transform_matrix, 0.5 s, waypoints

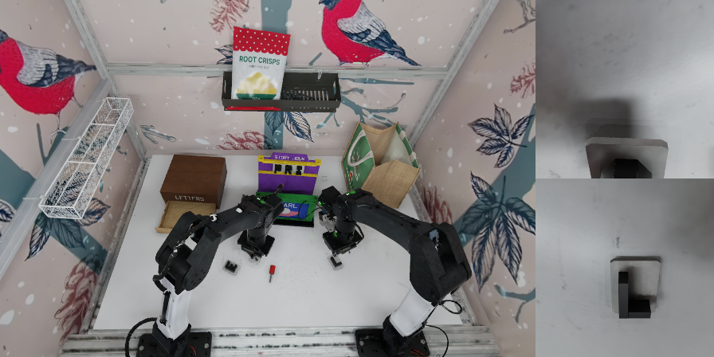R 246 -182 82, -13 -5 -99, 37 -93 0, 22. L 260 83 43, -10 4 -99, -42 -91 1, 23. Camera -128 72 919, 63 -3 -78, -2 -100 2
right matrix: 0.920 0.371 -0.128 0.246 0.367 -0.929 -0.052 -0.182 -0.138 0.001 -0.990 0.082; gripper: 0.022
left matrix: 0.900 -0.425 -0.095 0.260 -0.423 -0.905 0.039 0.083 -0.103 0.005 -0.995 0.043; gripper: 0.023

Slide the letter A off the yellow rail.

right matrix: 0.920 0.371 -0.128 0.245 0.368 -0.928 -0.052 -0.182 -0.138 0.000 -0.990 0.082; gripper: 0.023
left matrix: 0.891 -0.433 -0.135 0.253 -0.427 -0.901 0.073 0.085 -0.153 -0.007 -0.988 0.025; gripper: 0.013
